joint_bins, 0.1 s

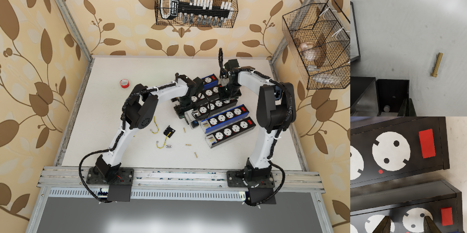R joints 11 112 81 -48 0 -4, 399 -228 59, 18 5 -98, 25 -97 0, 40. L joints -45 136 111 -68 9 109, 296 -28 22, -15 -8 -99, -44 90 0, 2. Camera -184 17 884, 50 1 -87, 2 -100 0

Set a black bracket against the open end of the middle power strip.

128 128 128 128 128 128 107 128 128 128 131 130 128 57
